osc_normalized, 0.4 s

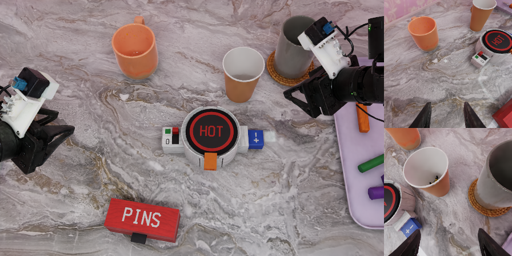R 387 -188 114, 46 54 -71, 65 -74 -14, 72. L 282 238 163, 59 -51 -63, -67 -74 -3, 40. Camera -5 1 723, 45 2 -89, 1 -100 -2

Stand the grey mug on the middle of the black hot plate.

[0.133, -0.035, 0.063, -0.083, 0.085, -0.302, -0.67, -0.061, 0.189, 0.066, -0.007, 0.001, 0.256, 0.15]
